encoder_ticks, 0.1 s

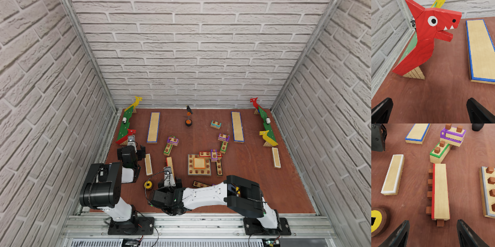R joints 82 124 82 -21 51 57, 194 144 69, 80 18 -57, 21 -98 -1, 64. L joints 4 92 21 45 -13 7, 376 367 76, 86 28 -43, 21 -96 -20, 93. Camera -118 65 903, 63 0 -78, 0 -100 0
2982,3456,2982,1808,2629,2696,64,2089,3092,2286,2563,1902,2125,93

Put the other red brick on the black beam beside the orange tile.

2979,3468,2988,1804,2652,2704,63,2089,3092,2286,2563,1902,2125,93
